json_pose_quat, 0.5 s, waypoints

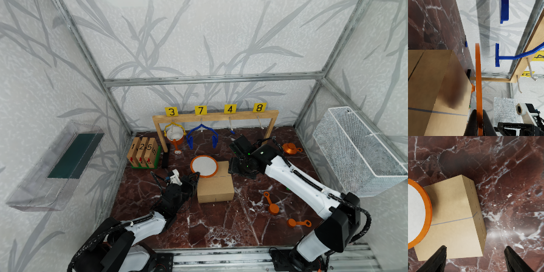R 315 -90 185, 32 13 -94, -20 -96 -21, 63. L 323 97 150, 83 -52 -18, 14 -11 98, 5. Camera -54 50 869, 65 1 -76, -2 -100 -3
{"right": {"position": [0.315, -0.090, 0.185], "rotation": [0.087, -0.977, 0.118, -0.152], "gripper": 0.063}, "left": {"position": [0.323, 0.097, 0.150], "rotation": [0.557, 0.675, 0.366, 0.315], "gripper": 0.005}}

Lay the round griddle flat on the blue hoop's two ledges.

{"right": {"position": [0.315, -0.091, 0.185], "rotation": [0.089, -0.977, 0.119, -0.155], "gripper": 0.064}, "left": {"position": [0.333, 0.099, 0.192], "rotation": [0.603, 0.616, 0.363, 0.354], "gripper": 0.000}}
